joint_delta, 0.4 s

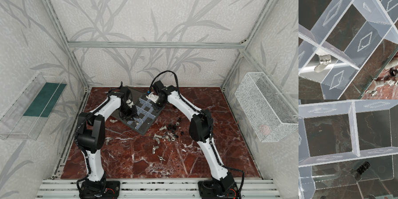R joints 33 142 135 -63 -1 -18, 470 1 84, 28 20 -94, 76 -64 9, 40. L joints -14 111 88 -56 25 -26, 374 139 98, 5 -44 -90, 16 -88 44, 29. Camera -117 51 886, 63 0 -77, 0 -100 0

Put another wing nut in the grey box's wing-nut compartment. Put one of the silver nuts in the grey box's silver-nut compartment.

R440350348378495964499 L257407463411315581509
